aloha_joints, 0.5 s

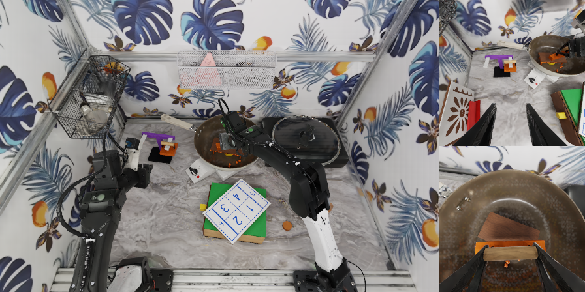R joints 37 130 121 -42 17 20, 507 0 155, 64 12 -76, 17 -98 0, 68. L joints 12 53 55 -37 15 10, 302 302 263, 81 -14 -57, -17 -98 0, 45. Camera -122 54 902, 62 0 -78, 0 -100 1
[0.205, 0.932, 0.957, -0.650, 0.260, 0.182, 0.48, 0.645, 2.275, 2.104, -0.732, 0.289, 0.350, 0.72]

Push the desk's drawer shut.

[0.205, 0.932, 0.957, -0.650, 0.260, 0.182, 0.48, 0.663, 2.374, 2.267, -0.785, 0.418, 0.505, 0.29]
